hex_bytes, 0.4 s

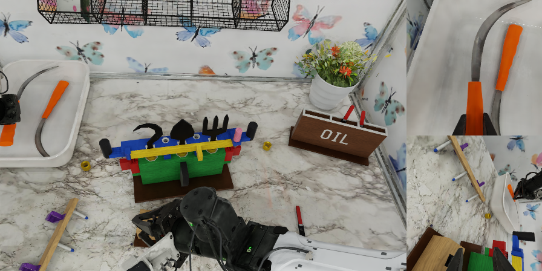R -78 570 205, -82 49 29, -30 -81 51, 34. L -445 610 505, -10 78 62, 99 -1 17, 19. Camera 698, 5 80 60, 100 -6 0

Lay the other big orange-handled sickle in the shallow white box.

9A1808A0C95F87B62CA4F6DF7FF94C7FD7F5801FFF
